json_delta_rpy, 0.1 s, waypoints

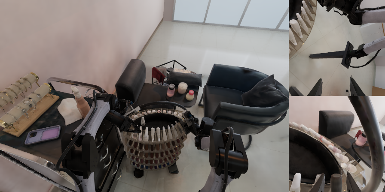R 456 -245 365, 86 44 -27, 50 -84 22, 32. L 316 29 490, -27 -81 -53, -59 -30 75, 42. Camera -58 2 1111, 70 -2 -71, -5 -100 -2

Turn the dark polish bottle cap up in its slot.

{"right": {"position": {"x": 6.0, "y": -0.3, "z": 10.0}, "rotation": {"roll": 0.5, "pitch": -1.4, "yaw": 0.8}}, "left": {"position": {"x": -2.0, "y": 0.1, "z": 8.0}, "rotation": {"roll": -2.0, "pitch": -1.1, "yaw": 0.1}}}
